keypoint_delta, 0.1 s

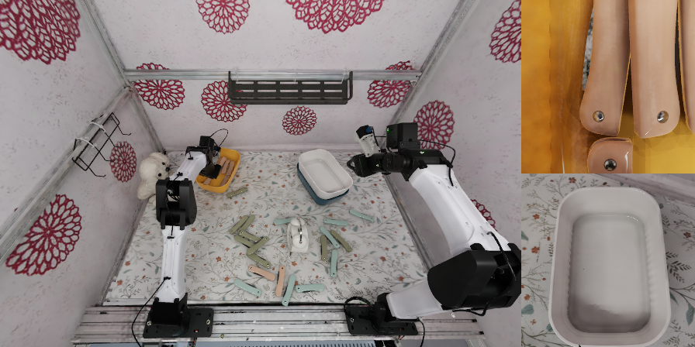R 323 521 484, -25 71 65, 93 0 36, 35. L -233 767 636, -8 92 37, 94 20 -28, 22. Camera 792, 0 77 64, 100 -1 0

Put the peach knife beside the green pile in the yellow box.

R500500500496500498505500501 L503472494512504496484497505
